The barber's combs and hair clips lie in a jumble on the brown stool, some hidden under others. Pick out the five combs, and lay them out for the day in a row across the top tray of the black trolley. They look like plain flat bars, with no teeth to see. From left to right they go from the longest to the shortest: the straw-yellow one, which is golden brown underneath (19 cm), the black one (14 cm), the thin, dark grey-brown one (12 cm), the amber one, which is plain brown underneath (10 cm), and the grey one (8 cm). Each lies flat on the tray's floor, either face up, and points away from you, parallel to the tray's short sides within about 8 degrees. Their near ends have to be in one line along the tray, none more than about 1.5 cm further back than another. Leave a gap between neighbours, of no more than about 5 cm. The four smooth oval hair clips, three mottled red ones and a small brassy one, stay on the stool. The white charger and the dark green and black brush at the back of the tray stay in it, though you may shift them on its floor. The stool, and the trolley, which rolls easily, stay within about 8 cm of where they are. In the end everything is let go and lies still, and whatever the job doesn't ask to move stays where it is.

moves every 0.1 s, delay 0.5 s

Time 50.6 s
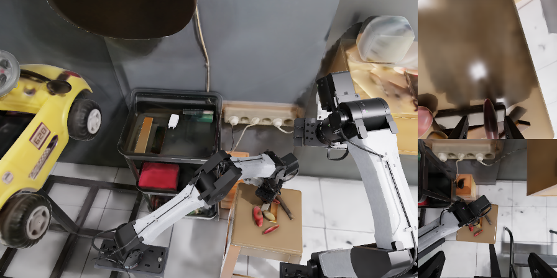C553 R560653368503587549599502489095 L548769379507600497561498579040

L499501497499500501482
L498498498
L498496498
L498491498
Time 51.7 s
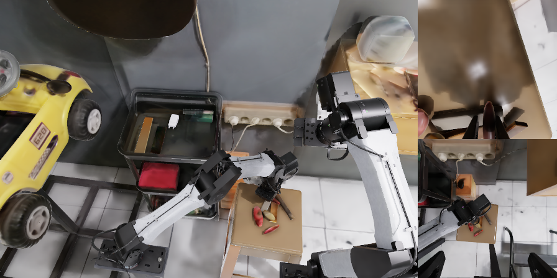C553 R560653368503587549599502489095 L548769379508600496562498579019

L509469505503500496490
L508472505503500497490
L507473504502500497490
L507473505502500497490
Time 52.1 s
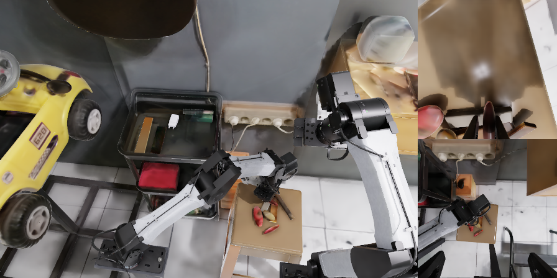C553 R560653368503587549599502489095 L546768377505600493562502579019

L508475506503500496490
L508480505503500496490
L505490503
hold
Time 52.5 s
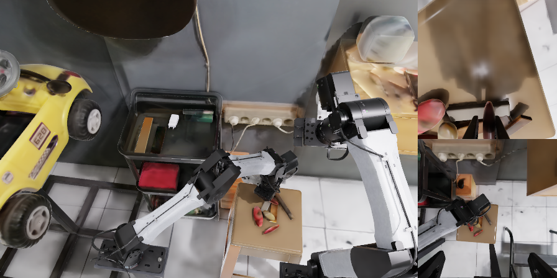C553 R560653368503587549599502489095 L546766378505600493562502579019

L497509499
L497510499
L497510499
L497510499
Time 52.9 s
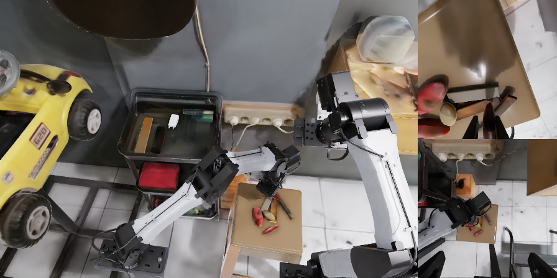C553 R560653368503587549599502489095 L548758379509600496562498579019

L496509498
L496508499
L497507499
L499504500
L499504500
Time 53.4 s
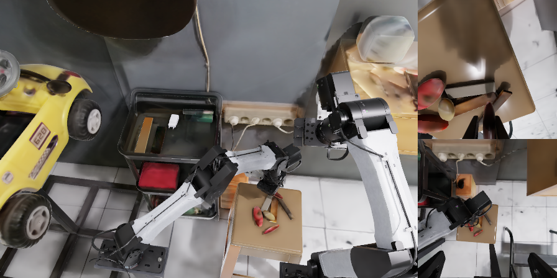C553 R560653368503587549599502489095 L549757379510599496562497579019

L499504500
L499503500
L500502499
hold
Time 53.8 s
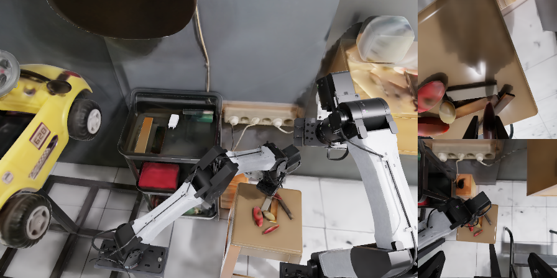C553 R560653368503587549599502489095 L548758379509600496562497579019

hold
hold
L496499503500501500490
L491499504500503500490
L484499506501508501490
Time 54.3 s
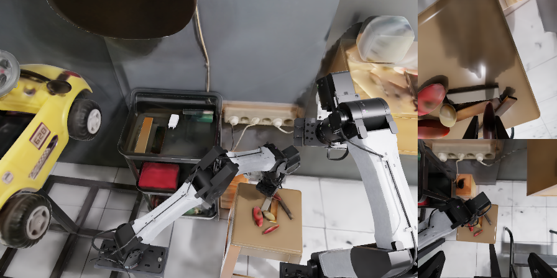C553 R560653368503587549599502489095 L548760379508600496562498579019

L477498509502513502490
L475490515504518500490
L478481520506523498490
L482477522507524496490
L486478523508525495490
L489487519507521495490
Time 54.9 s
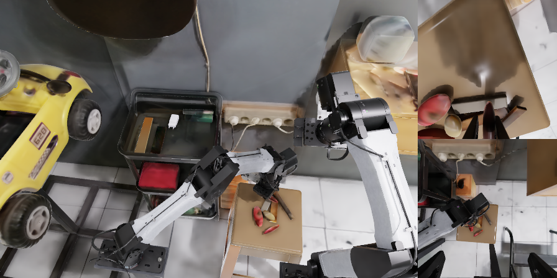C553 R560653368503587549599502489095 L543764378504600494565502576019

L491494516506517496490
L495496514505513496490
L501495512504508496490
L505494510504505496490
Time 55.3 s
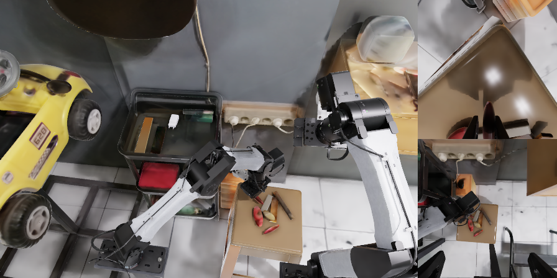C553 R560653368503587549599502489095 L532766381500600494578504563018

L506496508503503497490
L504498506503502498490
L502500504
L501503504
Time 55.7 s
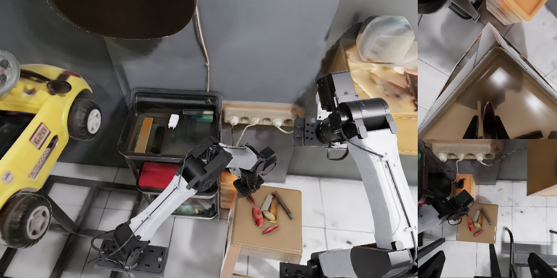C553 R560653368503587549599502489095 L527769384499600496586502550018

L500506502
L499507501
L498506500
L498503500
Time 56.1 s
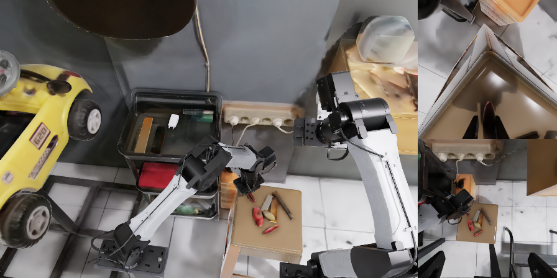C553 R560653368503587549599502489095 L528769385502600498588499548018

hold
hold
hold
L499500500500500500517
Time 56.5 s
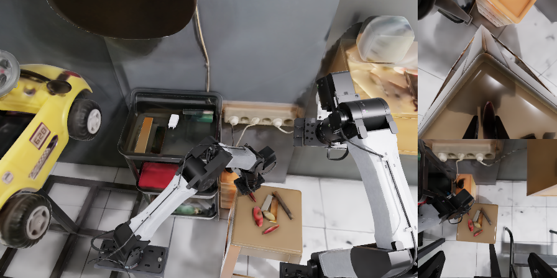C553 R560653368503587549599502489095 L528770386503600499588498548018

L499500500500500500517
L498500500500500500515
hold
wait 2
L501492501
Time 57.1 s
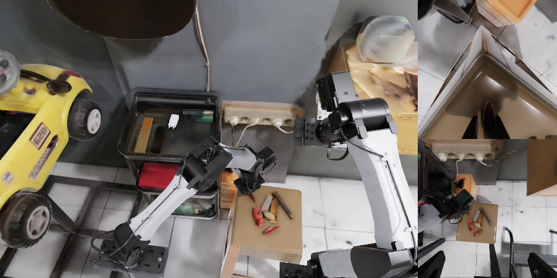C553 R560653368503587549599502489095 L529771386503600500588498547027

L501487501
L501472501
L502458501
L516446494501500498500
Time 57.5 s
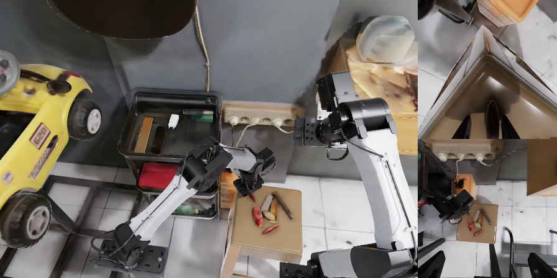C553 R560653368503587549599502489095 L528772385502600499588498547034

L532438489503501495500
L543448484504502494500
L550460478504502492500
L548471476504502493500
L544479477503501493500
L542483482504500493500
